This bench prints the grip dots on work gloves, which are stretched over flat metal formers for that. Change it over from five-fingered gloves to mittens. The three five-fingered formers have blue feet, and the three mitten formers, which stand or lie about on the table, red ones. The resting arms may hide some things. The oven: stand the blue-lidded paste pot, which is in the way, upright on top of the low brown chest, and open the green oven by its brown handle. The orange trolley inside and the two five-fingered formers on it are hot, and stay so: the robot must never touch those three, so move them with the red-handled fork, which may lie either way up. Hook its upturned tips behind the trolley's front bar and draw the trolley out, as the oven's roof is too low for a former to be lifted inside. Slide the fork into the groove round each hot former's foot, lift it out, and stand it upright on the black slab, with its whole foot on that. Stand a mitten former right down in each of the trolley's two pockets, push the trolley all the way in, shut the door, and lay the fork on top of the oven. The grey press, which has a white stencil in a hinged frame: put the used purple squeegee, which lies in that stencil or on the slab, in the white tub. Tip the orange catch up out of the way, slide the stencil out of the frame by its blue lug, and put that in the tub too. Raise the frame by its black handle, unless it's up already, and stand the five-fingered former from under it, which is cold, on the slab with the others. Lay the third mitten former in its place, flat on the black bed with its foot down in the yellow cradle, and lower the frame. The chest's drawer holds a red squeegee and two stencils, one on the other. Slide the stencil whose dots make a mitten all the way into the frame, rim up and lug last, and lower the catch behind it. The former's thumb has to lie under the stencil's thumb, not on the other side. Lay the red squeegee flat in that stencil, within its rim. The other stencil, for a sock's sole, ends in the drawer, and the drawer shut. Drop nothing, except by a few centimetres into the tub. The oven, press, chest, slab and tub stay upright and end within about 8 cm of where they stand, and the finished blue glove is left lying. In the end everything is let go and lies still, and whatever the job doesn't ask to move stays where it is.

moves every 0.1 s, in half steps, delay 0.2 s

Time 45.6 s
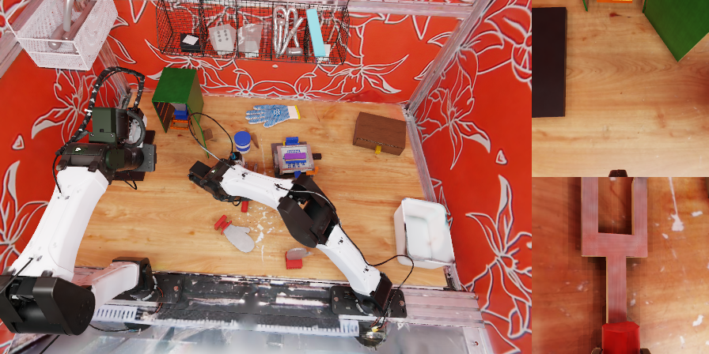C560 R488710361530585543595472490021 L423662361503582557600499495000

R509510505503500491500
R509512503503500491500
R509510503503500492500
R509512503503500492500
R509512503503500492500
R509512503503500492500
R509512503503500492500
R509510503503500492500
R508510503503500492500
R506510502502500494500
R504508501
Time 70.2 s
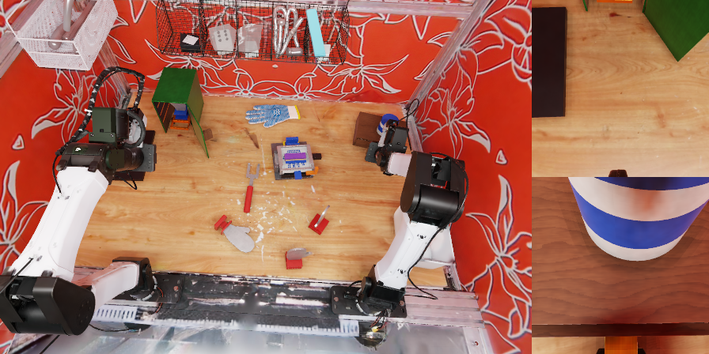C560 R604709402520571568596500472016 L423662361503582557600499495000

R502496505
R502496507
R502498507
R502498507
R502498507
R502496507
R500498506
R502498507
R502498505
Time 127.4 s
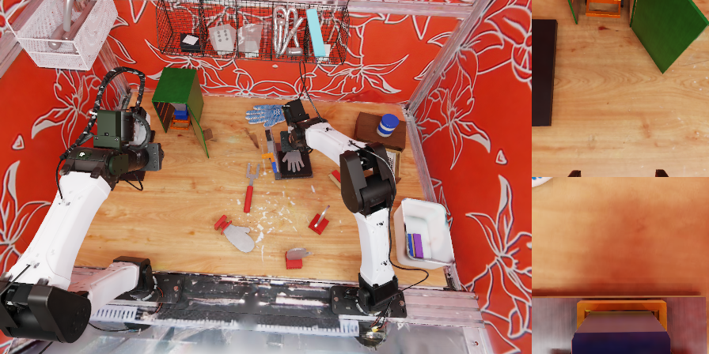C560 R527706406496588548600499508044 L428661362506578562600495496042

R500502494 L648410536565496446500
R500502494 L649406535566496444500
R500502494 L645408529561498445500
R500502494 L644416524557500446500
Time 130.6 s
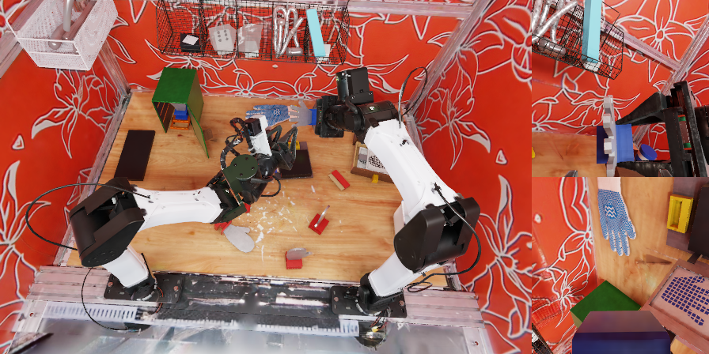C560 R536651389469571563499566425044 L515638368550487586573454450045

R501460504513502506490
R501460504513502506490
R501460504513502506490
R501460504513502506490
R501460504513502506490
R501462504513502506490
R501466503511502504490
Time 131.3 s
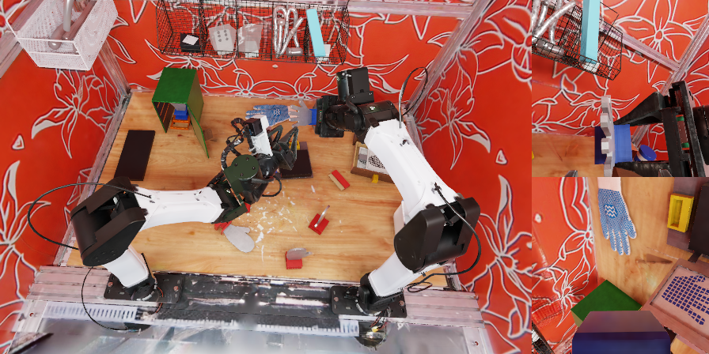C560 R536651389469571564498566425044 L516638368550486586573454450045

R499478502508502503490
R499490504
R499496504
R499496504
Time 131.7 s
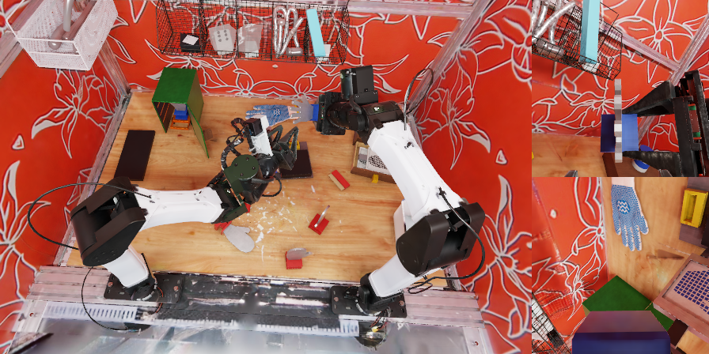C560 R536647389468567567496570428044 L516638368550486586573454450045

R499496504
R499496504
R499496504
R499496502
R499496502
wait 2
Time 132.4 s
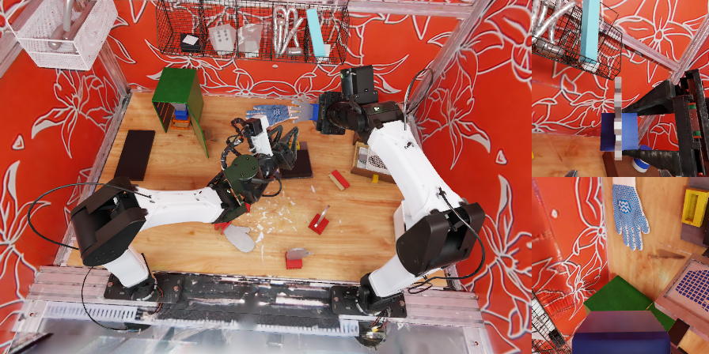C560 R536647389468567567496570428044 L516638368550486586573454450045

L512500519499504502500
L524498536499506502500
L527496550499506502500
L523502550497504503500
L515508537496504505500
L514510528495504502500
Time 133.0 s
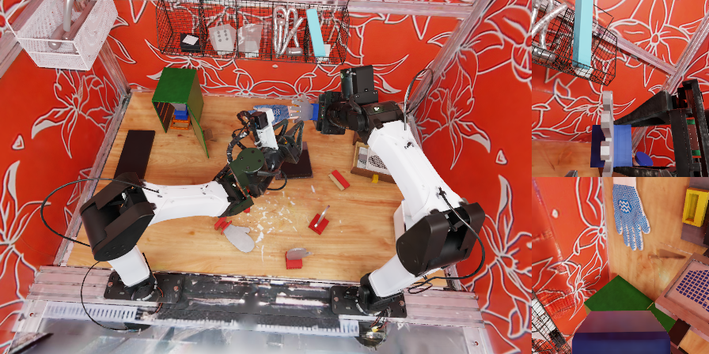C560 R536646389468567567496570429044 L520636373550484585572454449045

L512510525495504502500
L511510529
L506510525
L503510522
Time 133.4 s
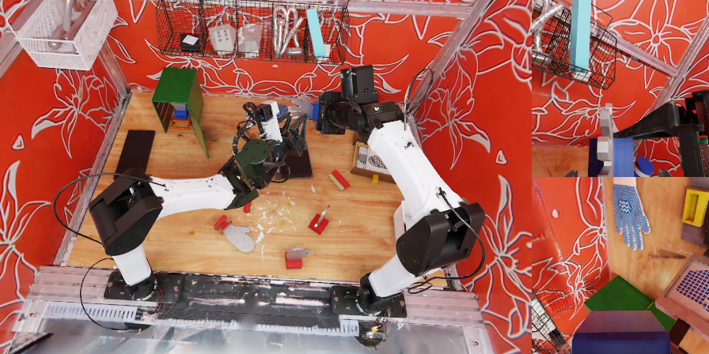C560 R536646389468567567496570429043 L522635377551484585572454448045

L504508520
L505506523497502501500
L504508518
L501512515
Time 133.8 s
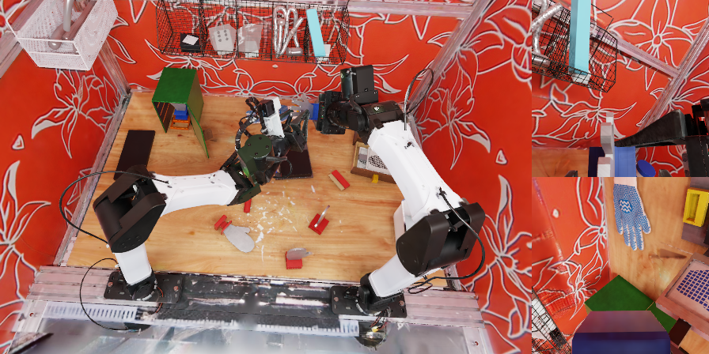C560 R536646389468567567496570429043 L523634379551484585572454448045

L499512510
L496508505
L497506503497500501500
L497506503
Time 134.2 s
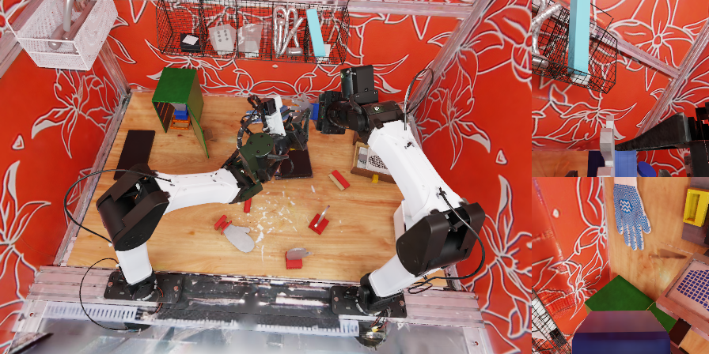C560 R536646389468567567496570429043 L524635380551485585572454448045

L497506503
L496506505
L494506504
L497506503
L497506503
L497506503
L497506503
L497506503
L497506503
L497504503
L497502503
L497500503
hold
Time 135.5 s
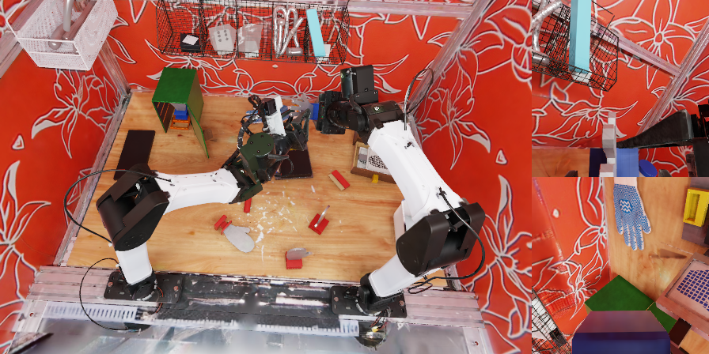C560 R536646389468567567496570429043 L524635380551486585572454449045

hold
hold
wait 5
L499498497501500498460
L499498497500500500460
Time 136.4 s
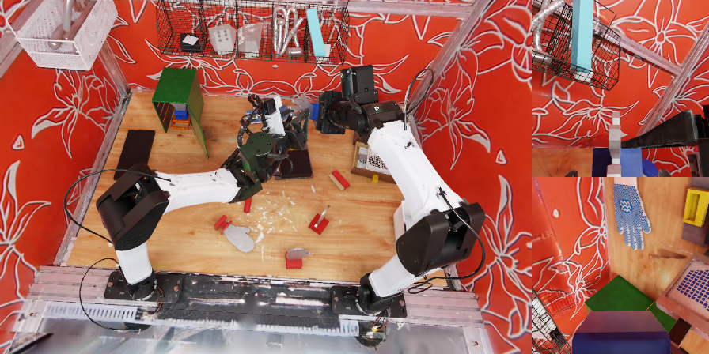C560 R536646389468567567496570429043 L524636381551486585573454449045

L499498497500500500475
L501496496501500498495
L501498498501500498495
L501496498501500498495
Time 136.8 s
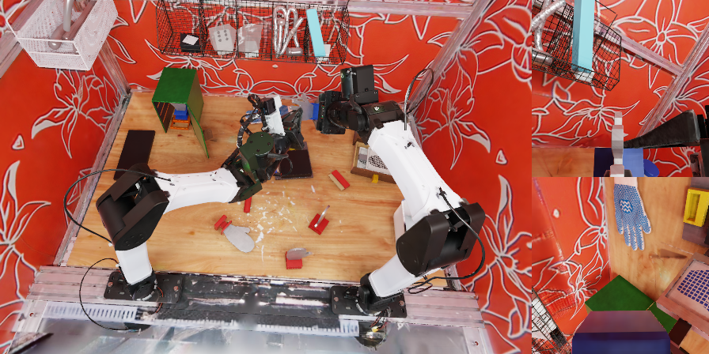C560 R536646389468567567496570429043 L523636381550486585573454449005

L501498496
L499496496
L499496497
L501498498
L501496498
L501496496
L501496496
L499496497
L499496497
L501496496
L501496496
L501498498
L501498498
R500500500500500500522 L499496497
R500500500500500500522 L499498496
R500500500500500500520 L501496496
R499504497 L499494496
R501508496 L499492496
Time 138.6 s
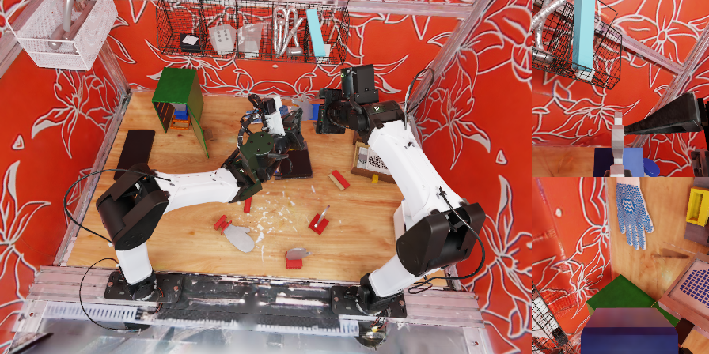C560 R536645390468566568495571430064 L523636381551487585573454450005

R501508496 L499492496
R512508470489498496500 L499492496
R520506448482498496500 L499490496
R518506447481498493500 L499490496
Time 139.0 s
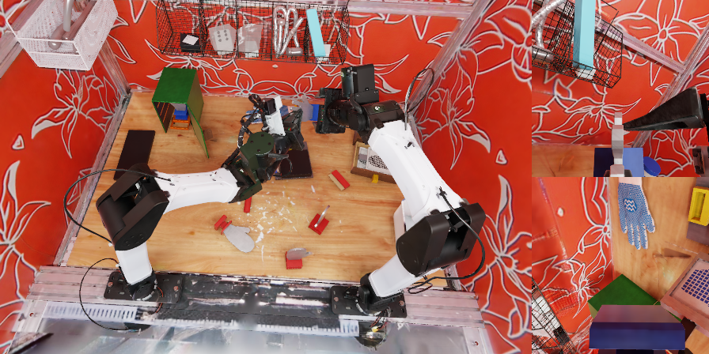C560 R536645390468566568495571430064 L523637381551487585573454450005

R524492443485498495500 L499490496
R527486441487498495500 L499490496
R525476452494500498500 L499490496
R520462467504500499500 L499490497
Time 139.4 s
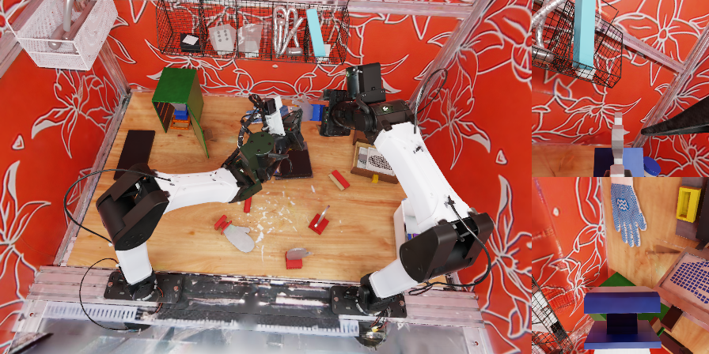C560 R538642384468568566496569428064 L523637381551488585573454450005

R511474481 L499490496
R508496488 L499490497
R506514494494498498500 L499490497
R506520496492498497500 L499490497
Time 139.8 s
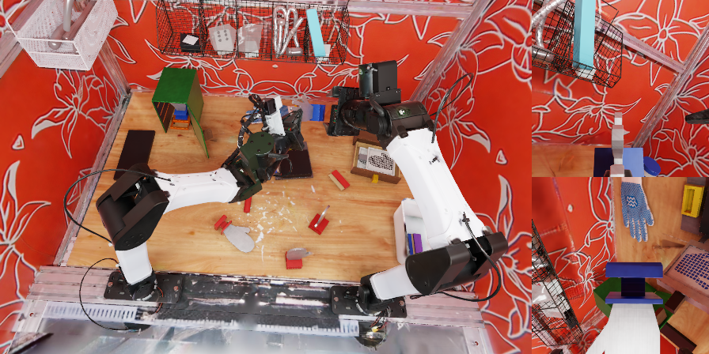C560 R540634380468564570494572431064 L523637381551488585573454450005

R504520495492498497500 L499490496
R504520495492498497500 L499490497
R504520495493498495500 L499492497
R504520495493498495500 L499494497
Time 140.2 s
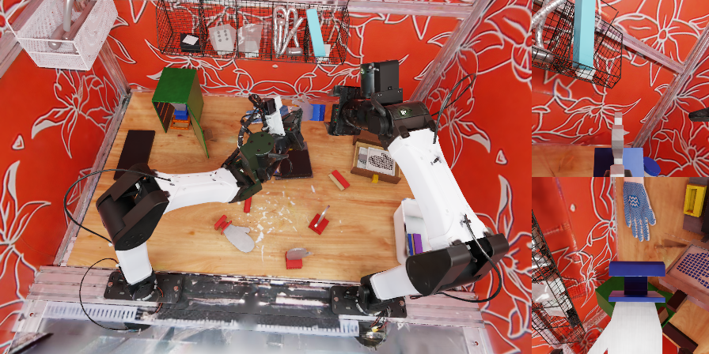C560 R540634380468564570494572431064 L523636381551487585573454450005

R504520495493498495500 L499494497
R504520495493498495500 L498494499
R504520495493498495500 L498494499
R504520495492498497500 L499494497
R504518495492498497500 L499496497
R503516497494500498500 L498496499
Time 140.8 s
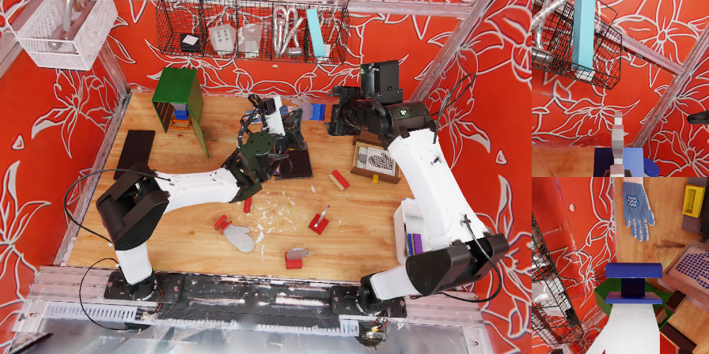C560 R540634379468564569495572431064 L523636381551487585573454450005

R501514498 L498494499
R500512500 L498494499
R500512500 L499496497
R500512500 L499496497
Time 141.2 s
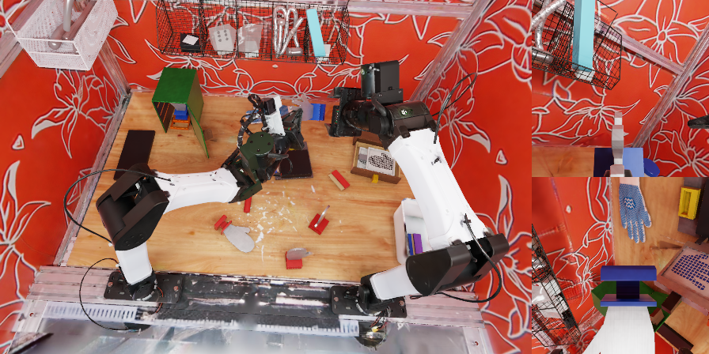C560 R541635379468565569495571430064 L523636381551487585573454450005

R500512500 L499496497
R500512500 L498496499
R500512500 L498496499
R500512500 L498496499
R500512500
R500512500
R500512500
R500512500 L481492493501500504495
R500512500 L463486489499502508495
R500510500 L417494482494500523495
R500508500 L377494483490496535495
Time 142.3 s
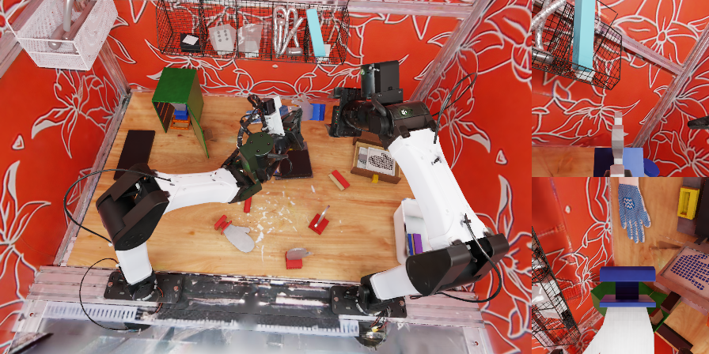C560 R541635379468566568495571430064 L523637381551487585573454450005

R499506502 L343498482488494542495
R499506502 L336508479486494548495
R499506502 L338528478482494551495
R499506502 L343542477478496552495
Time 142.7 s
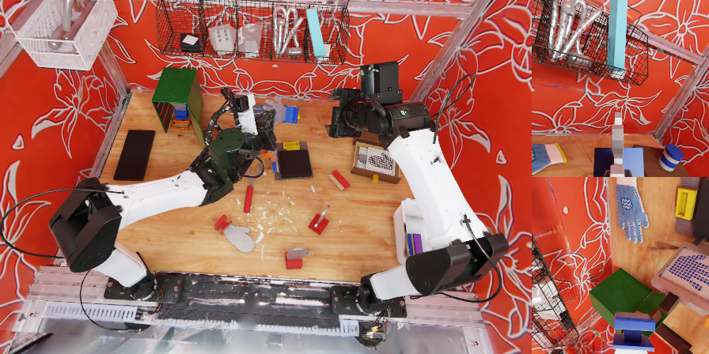C560 R541635379468566568495571429064 L502634378548497587580461454005

R499506502 L348554481475494548495
R499504502 L351558484472494545495
L353566490470492543495
L356572495468490538495
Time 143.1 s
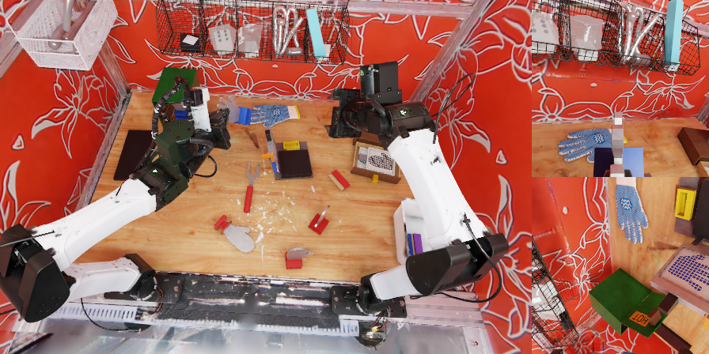C560 R541636379469566568495570429064 L474633377540510591589474463005

L358582502465486533495
L361586505464482530495
L362592514462478525495
L362594520462476523495
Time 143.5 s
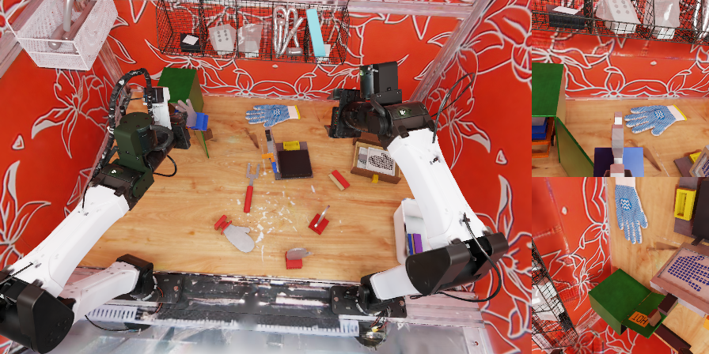C560 R541636379469566568496570429064 L447640379525526593596484478005

L360598526461474520495
L357596529460472518495
L366580538467474516495
L373560549474476514495
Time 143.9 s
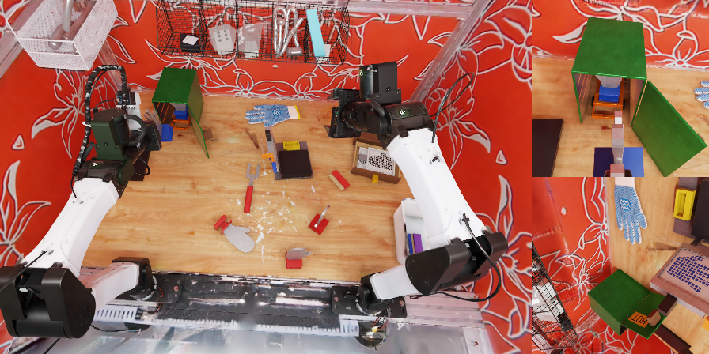C560 R541636379469567568496570429064 L422655383504546589600491499005

L394546567482480511495
L405540579487482508495
L421536593492486506495
L429532602494488504495
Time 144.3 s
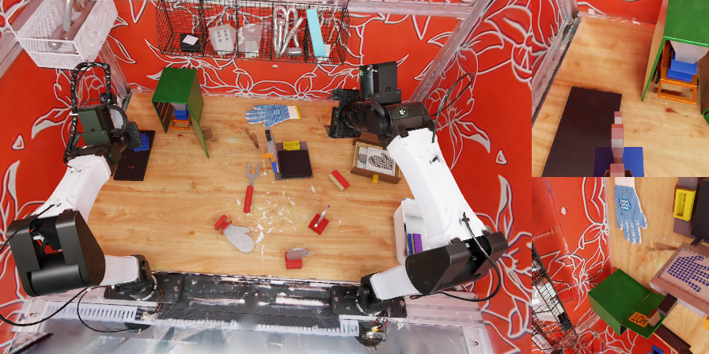C560 R541636379469567568496570429064 L402669390490560579599497515005

L434528611496490505495
L437524614499490504495
L444528595501492504495
L451534574499492504495
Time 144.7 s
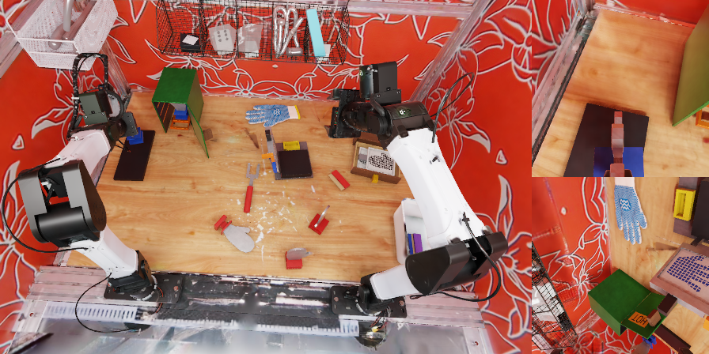C560 R541636379469567568496570429064 L392677407486565574598498521005

L465524539499492502495
L476508521501494503495
L489504502497498501495
L496512494493498502495
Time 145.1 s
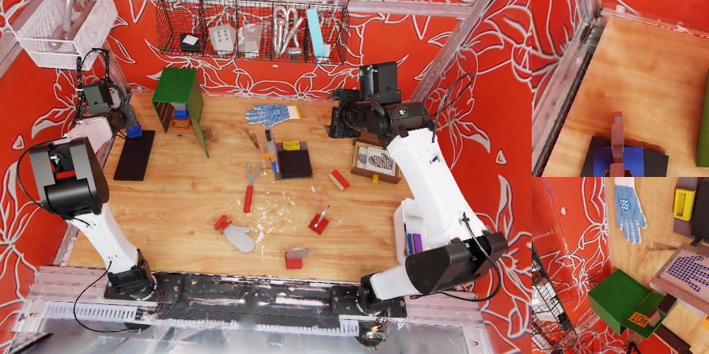C560 R541636379469567568496570429064 L387684417484566573597498523005

L496512494493498502495
L496512494493498502495
L496512494494498500495
L496512494494498500495
L496512494494498500495
L496512494493500502495
L496512494493500502495
L498510495
L497510497
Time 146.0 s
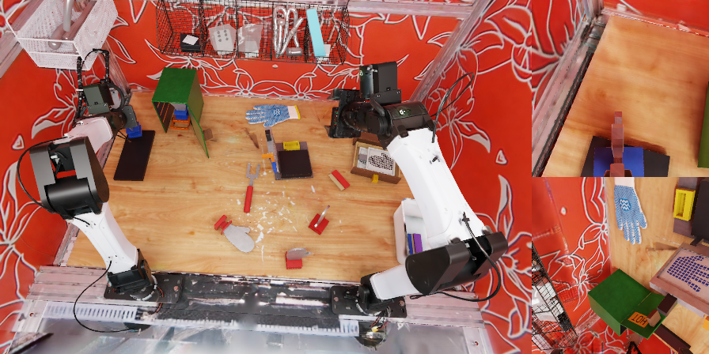C560 R541636379469567568496570429064 L387684417484567573597498523005

L497508497
L495508496
L497508497
L495508496
L497508497
L495508496
L497508497
L495508496
L495512496
L495514496495498502495
L494524492491498501495
L496534488489498502495
L494534492490498503495
L493532495492498504495
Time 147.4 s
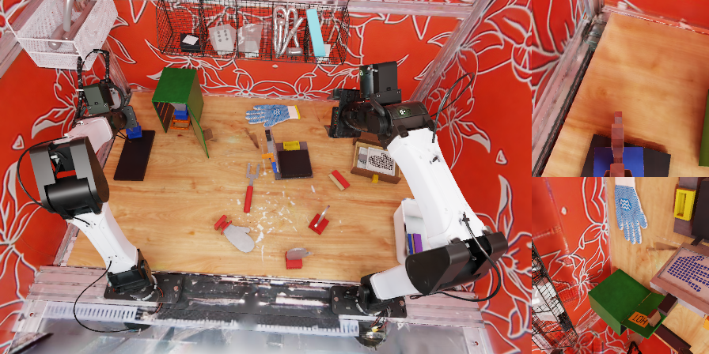C560 R541636379469567568496570429064 L386684417483567572597499524005

L496534494493500502495
L496532494493500502495
L496528494493500502495
L497524497495500502495
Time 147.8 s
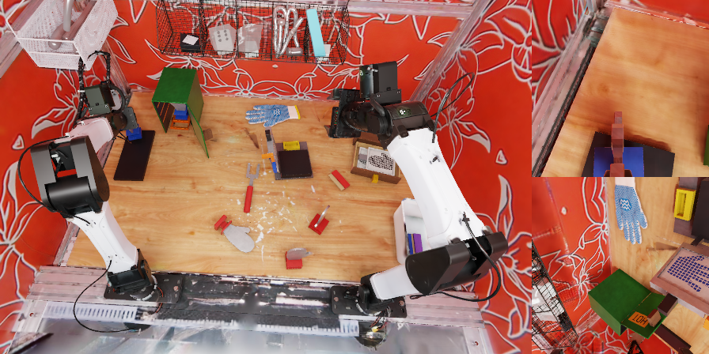C560 R541636379469567568496570429064 L386686416483568571597499524005

L497514497
L501506498497500501495
L501506498
L501506498
L499514497
L499520497
L499526497
L499530497
L499528497
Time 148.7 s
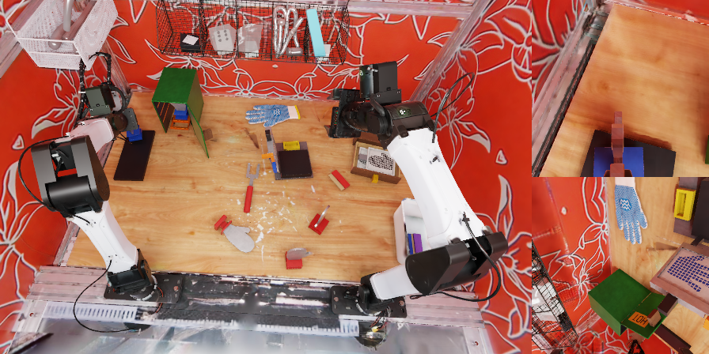C560 R541636379469567568496570429064 L386687416483568571597499524005

L501522498
L498510499
L498504499
L498504499
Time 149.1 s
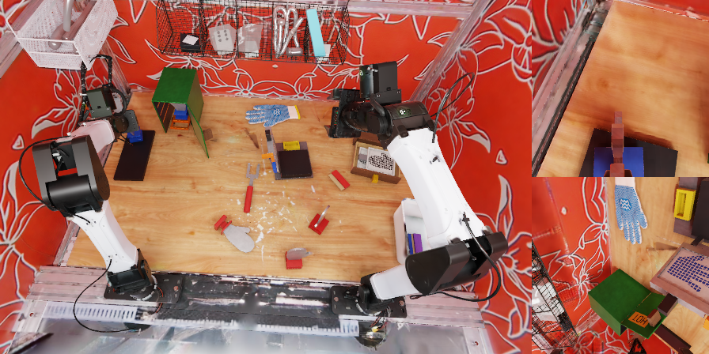C560 R541636379469567568496570429064 L386689416483568571597499524005

L500504500
L500504500
L498504499
L498504499
L498504499
L500504500
L498504499
L498504499
L498504499
L498504499
L498504499
L498504499
L498504499497500501531
L498504499497500501531
L498504499498500499523
L501506498
L501506498
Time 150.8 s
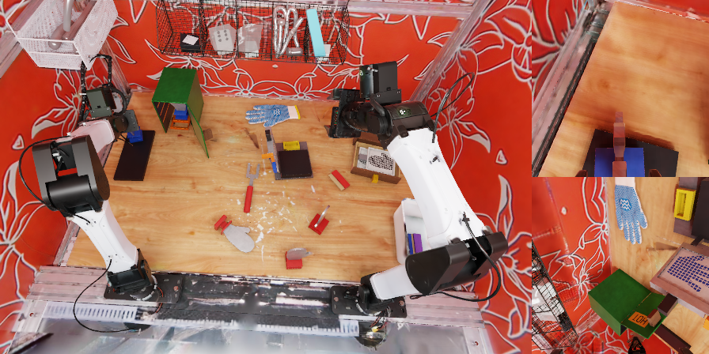C560 R541636379469567568496570429064 L386688416482568571597499525034

L501506498
L509498467490502499500
L518488436482502496500
L526460420484506499500
L529428415491512501500
L549438396492532512540
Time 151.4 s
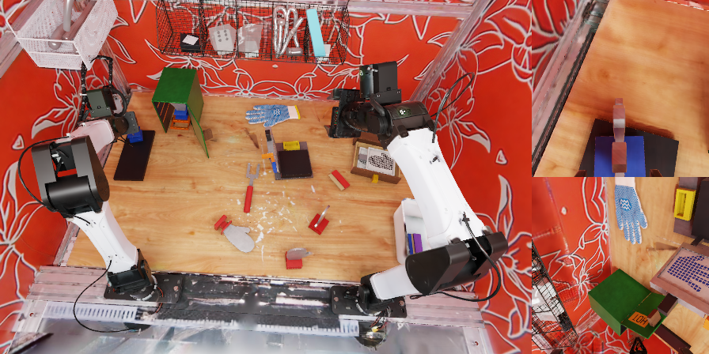C560 R541636379469567568496570429064 L387689413483572568597500524035

L567470375486550521540
L588518349474566527536
L599538342468574531516
L606542346466578531509
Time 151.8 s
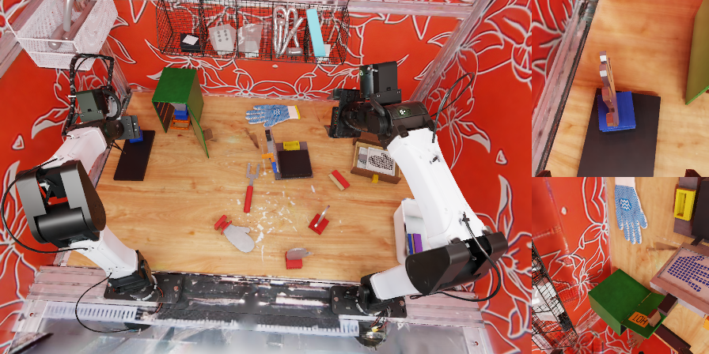C560 R541636379469567568496570429064 L391678401485571569599506515074

L610540348466580531500
L605540354466578531500
L602544353465576533500
L596546357463574534500
